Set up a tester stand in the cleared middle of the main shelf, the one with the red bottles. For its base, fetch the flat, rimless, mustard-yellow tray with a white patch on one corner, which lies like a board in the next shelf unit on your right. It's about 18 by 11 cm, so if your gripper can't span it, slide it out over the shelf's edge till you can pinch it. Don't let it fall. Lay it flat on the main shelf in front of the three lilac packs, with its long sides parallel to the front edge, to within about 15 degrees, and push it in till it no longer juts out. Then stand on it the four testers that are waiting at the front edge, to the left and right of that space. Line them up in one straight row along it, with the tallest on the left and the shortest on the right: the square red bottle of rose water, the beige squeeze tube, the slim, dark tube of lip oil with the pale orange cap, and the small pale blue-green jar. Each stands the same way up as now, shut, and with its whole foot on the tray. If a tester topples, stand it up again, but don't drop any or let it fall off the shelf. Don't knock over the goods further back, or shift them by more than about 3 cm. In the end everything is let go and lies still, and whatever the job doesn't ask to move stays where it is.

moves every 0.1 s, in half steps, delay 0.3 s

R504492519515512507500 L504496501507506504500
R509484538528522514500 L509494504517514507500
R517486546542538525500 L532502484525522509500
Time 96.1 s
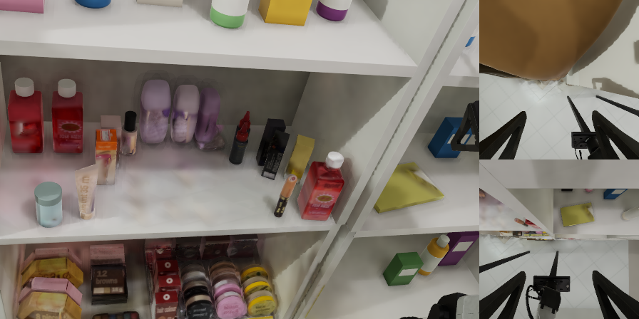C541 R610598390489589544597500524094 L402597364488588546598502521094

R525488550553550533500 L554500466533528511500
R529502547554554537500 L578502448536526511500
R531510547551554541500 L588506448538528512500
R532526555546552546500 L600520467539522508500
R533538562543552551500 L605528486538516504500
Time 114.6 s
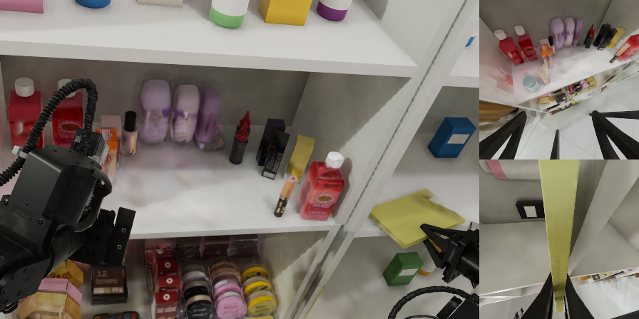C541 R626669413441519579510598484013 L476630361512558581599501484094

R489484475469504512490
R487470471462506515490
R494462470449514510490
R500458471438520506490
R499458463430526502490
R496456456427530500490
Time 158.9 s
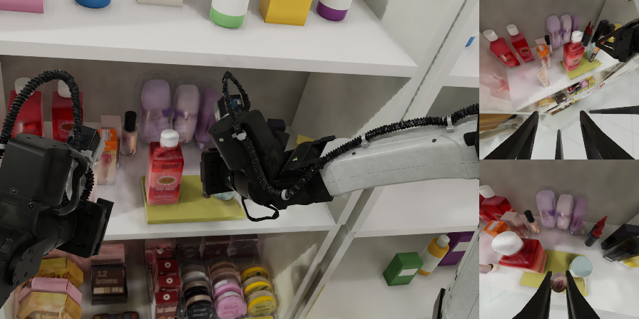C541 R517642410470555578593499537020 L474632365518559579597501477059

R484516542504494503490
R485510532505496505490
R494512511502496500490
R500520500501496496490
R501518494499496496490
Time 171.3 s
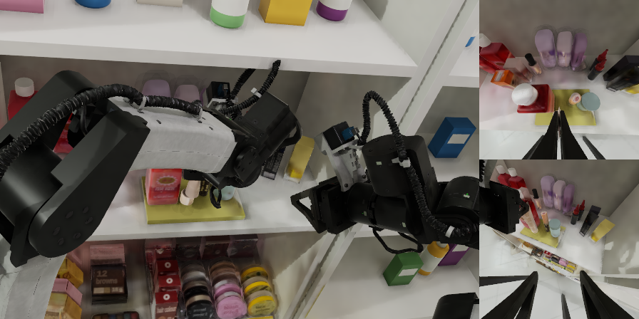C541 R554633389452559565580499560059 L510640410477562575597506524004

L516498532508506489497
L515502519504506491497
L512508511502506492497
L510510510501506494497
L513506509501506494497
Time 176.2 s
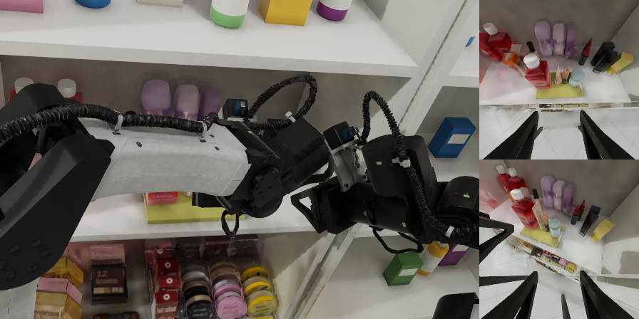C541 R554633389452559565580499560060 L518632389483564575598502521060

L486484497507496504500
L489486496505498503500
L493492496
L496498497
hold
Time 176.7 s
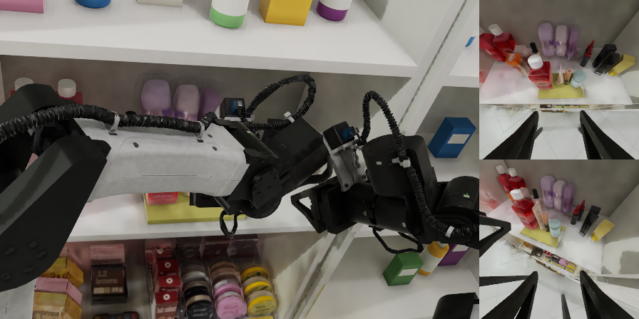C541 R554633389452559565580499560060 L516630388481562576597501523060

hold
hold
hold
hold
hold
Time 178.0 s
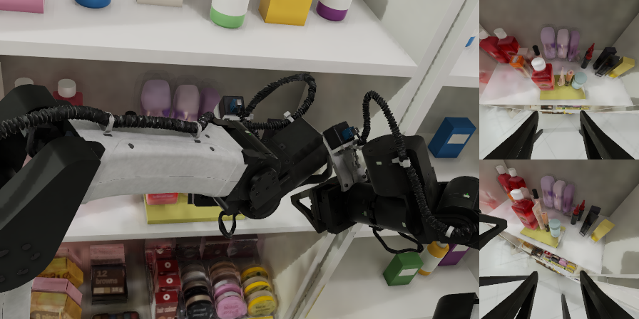C541 R554633389452559565580499560060 L516629388480561577597502523060

done
